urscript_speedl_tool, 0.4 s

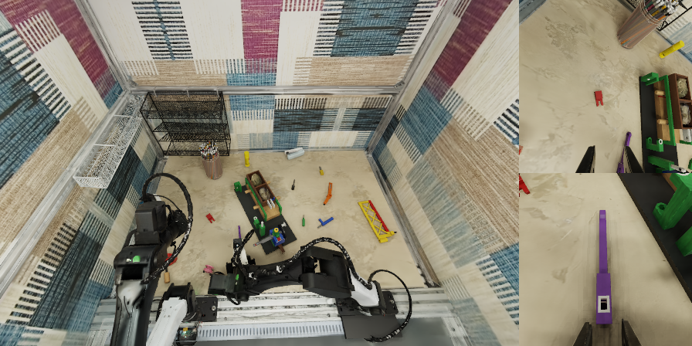R -71 859 277, -7 64 76, 99 -4 12, 24. L -256 630 321, -3 67 74, 81 -42 41, 23. Camera 889, 0 78 63, 100 0 0

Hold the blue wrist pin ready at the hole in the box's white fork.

speedl(in_tool([0.000, 0.000, 0.000, 0.00, 0.00, 0.00]), a=5) # right
rq_move(186) # right
speedl(in_tool([0.000, 0.000, 0.000, 0.00, 0.00, 0.00]), a=5) # left
rq_move(194) # left
